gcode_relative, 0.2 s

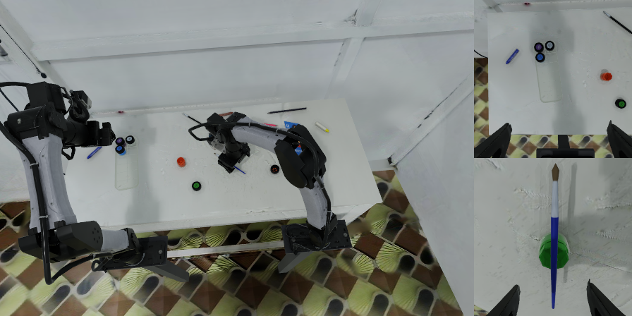R 286 -48 55, 1 0 -100, 75 -66 0, 64. L 279 346 306, 45 -4 -89, -2 -100 3, 92. Camera -180 -37 959, 48 -2 -88, -8 -100 -2

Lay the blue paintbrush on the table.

T1 G91 G1 X-0.3 Y-0.2 Z-3.4 A-0.1 B0.1 C0.0 S64.1
